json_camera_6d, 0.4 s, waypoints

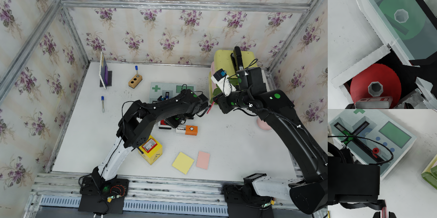R 208 -40 764, -41 -7 91, 80 -51 32, 6. L 27 48 944, -40 21 89, 60 -67 43, 46. Camera 885, 1 -54 -84
{"right": {"position": [0.208, -0.040, 0.764], "rotation": [-0.447, -0.855, -0.264, 0.796, -0.515, 0.318], "gripper": 0.006}, "left": {"position": [0.027, 0.048, 0.944], "rotation": [-0.692, -0.709, -0.136, 0.604, -0.672, 0.429], "gripper": 0.046}}

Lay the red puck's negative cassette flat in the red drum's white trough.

{"right": {"position": [0.207, -0.040, 0.763], "rotation": [-0.448, -0.854, -0.264, 0.795, -0.515, 0.319], "gripper": 0.000}, "left": {"position": [0.016, 0.051, 0.945], "rotation": [-0.688, -0.712, -0.140, 0.604, -0.669, 0.434], "gripper": 0.046}}
